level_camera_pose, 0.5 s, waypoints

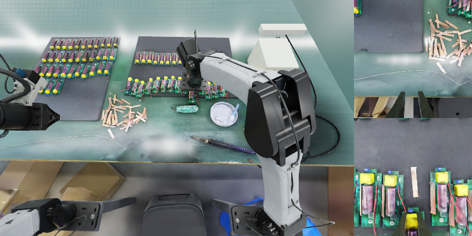R 63 532 406, 3 92 39, 100 1 -9, 15. L -371 391 192, 1 91 41, 100 0 -3, 19. Camera 566, -1 90 43, 100 1 0
R516633352503592539600501491015 L407598298501591541600500497019

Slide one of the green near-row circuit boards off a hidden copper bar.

R516633352504591541599500490009 L407598298501591541600500498020
